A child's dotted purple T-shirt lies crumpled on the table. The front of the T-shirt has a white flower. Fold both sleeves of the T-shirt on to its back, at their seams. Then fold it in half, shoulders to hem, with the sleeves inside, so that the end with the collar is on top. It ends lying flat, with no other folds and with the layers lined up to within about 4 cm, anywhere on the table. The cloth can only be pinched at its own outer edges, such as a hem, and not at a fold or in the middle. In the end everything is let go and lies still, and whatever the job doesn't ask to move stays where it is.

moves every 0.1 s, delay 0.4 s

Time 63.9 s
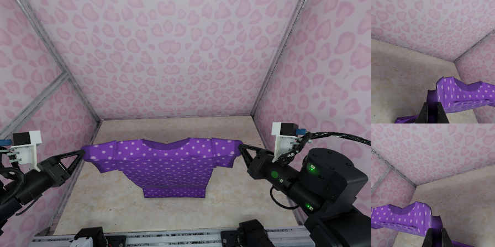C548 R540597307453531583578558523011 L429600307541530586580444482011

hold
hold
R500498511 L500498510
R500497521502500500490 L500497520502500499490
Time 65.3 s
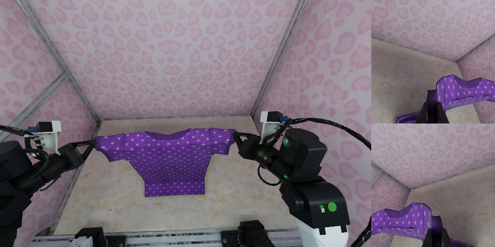C548 R541604325456534583579558518011 L428608322541533585580443483011

R500524534499503492490 L496522540500494507490
R500526534499503492490 L497523540500494508490
R501514522501502494490 L497514529501495506490
R502514523501502495490 L497512528502496505490
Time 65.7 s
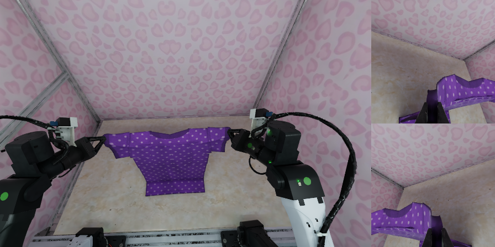C548 R540615337459542581582556512011 L428619334538541583583445490011

R501516526501502495490 L497514530502496505490
R500523530500502494490 L498521536501496506490
R499529533498502494490 L499528539499496506490
R499528534499501494490 L499527539499497505490
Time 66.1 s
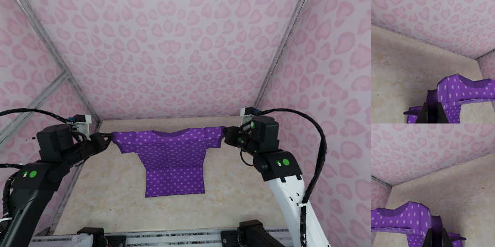C548 R539623346464548580585552508011 L427628343533548582586449495011

R500524533500501495490 L498523537501497505490
R500524533500501496490 L499523537501497504490
R500525532500500496490 L499525537501497504490
R500526532499500496490 L499525537500497504490
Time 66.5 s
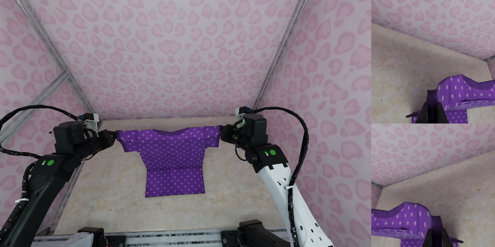C548 R539632355468552579587548504011 L427637352529552580588452499011

R500527532499500496490 L499527537499498505490
R499528532498500496490 L500527537499498505490
R500526532498500496490 L500526536500498504490
R500526532498500497490 L500523537500498503490
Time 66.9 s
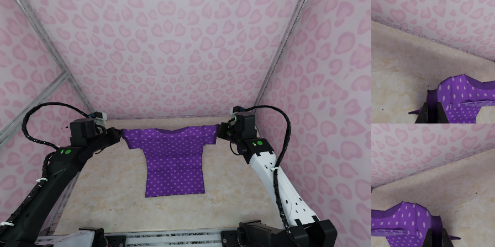C548 R538643366471556577589545501011 L426648363526556579589455503011

R500523533498500497490 L500521538500499502490
R500518534499499498490 L500519538499499502490
R499516535499499499490 L503516539500499501490
R499518534498499499490 L505514539500499501490
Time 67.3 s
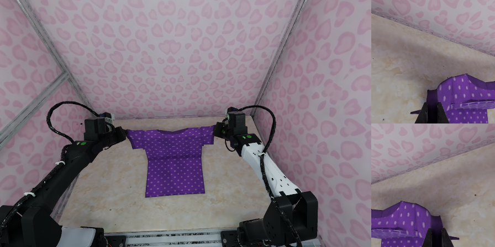C548 R537656376473562574591542498011 L425660373524562575590458506011

R497519533498499500490 L505516538500499501490
R496522532497499500490 L506519538499499501490
R496524531496499500490 L506522537498499501490
R496524531496499500490 L506523536497499500490
